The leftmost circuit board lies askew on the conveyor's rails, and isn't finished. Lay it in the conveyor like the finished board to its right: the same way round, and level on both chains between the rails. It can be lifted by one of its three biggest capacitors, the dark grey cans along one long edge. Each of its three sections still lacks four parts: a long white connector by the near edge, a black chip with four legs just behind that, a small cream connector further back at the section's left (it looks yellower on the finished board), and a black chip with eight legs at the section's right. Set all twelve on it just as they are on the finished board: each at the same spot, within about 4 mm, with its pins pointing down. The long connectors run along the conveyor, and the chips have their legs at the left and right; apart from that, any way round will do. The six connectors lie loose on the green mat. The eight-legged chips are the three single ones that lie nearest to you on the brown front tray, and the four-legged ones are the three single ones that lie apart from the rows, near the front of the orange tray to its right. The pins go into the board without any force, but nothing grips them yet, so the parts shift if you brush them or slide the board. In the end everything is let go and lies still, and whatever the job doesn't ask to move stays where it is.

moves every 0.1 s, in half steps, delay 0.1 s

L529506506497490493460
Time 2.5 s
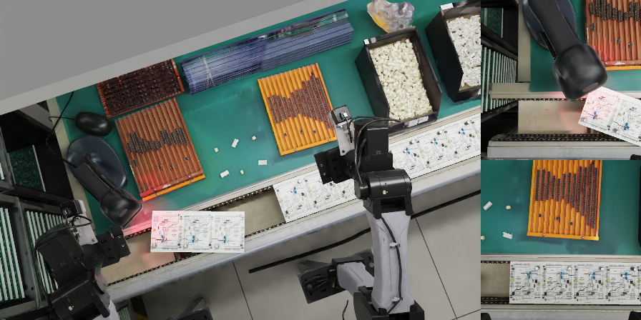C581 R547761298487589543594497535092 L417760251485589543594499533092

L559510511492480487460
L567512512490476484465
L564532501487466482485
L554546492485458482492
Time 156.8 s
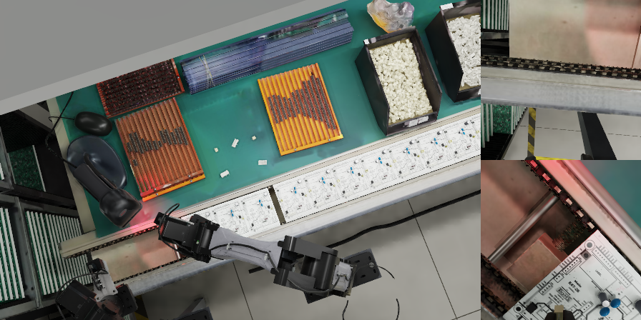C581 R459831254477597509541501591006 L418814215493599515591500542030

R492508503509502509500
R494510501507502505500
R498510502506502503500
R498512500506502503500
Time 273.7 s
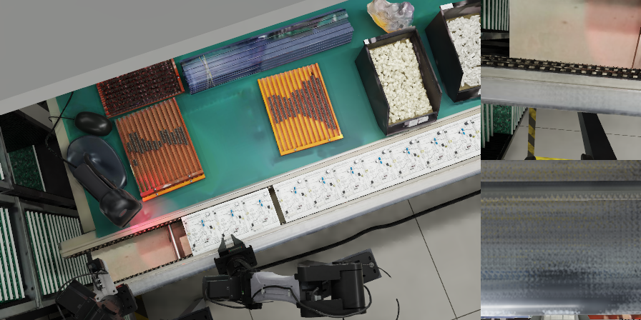C581 R484836250475571566406499465023 L417814215493599515591500542030

R506520501
R506520501499500494500
R506518501
R502510500
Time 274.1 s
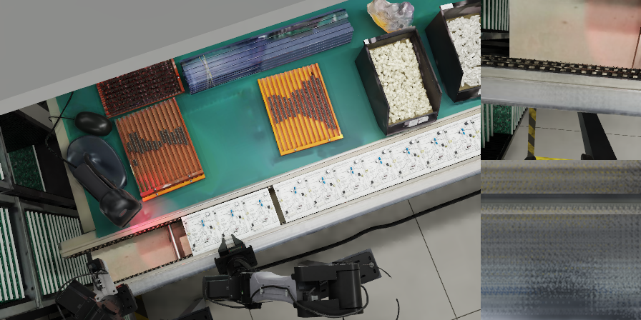C581 R484837250476571566406500465023 L417814215493599515591500542030

R500504500
hold
hold
R500502500500500500514
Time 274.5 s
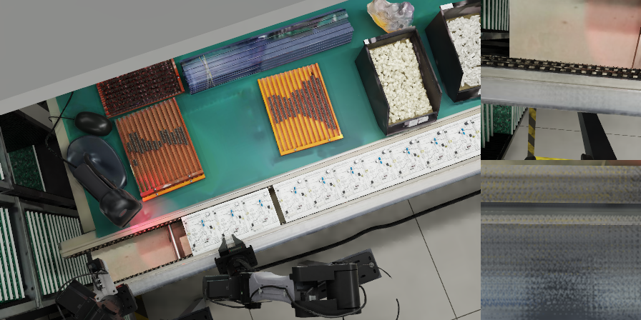C581 R485838250476571566406501465023 L417814215493599515591500542030

R500502500500500500512
R500502500500500500508
hold
hold
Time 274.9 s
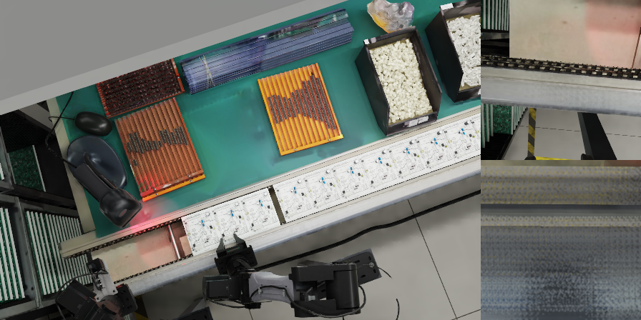C581 R484838250476571566406501466034 L417814215493599515591500542030

hold
R500450500
R498402500
R495384505488504502500
R490386511477508507500
R504424515465512501506
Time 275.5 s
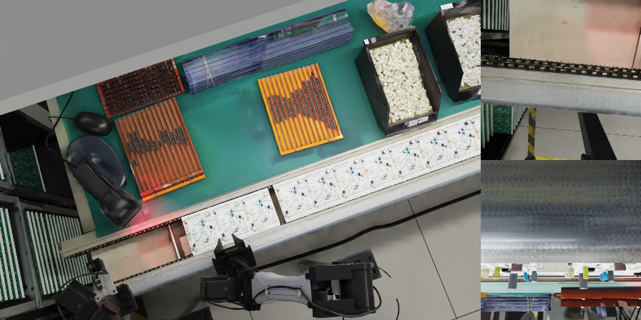C581 R482827250474572565406497466034 L417814215493599515591500542030

R518458515458514494506
R519470509453514493500
R512464504450516499500
R506470503449518501500
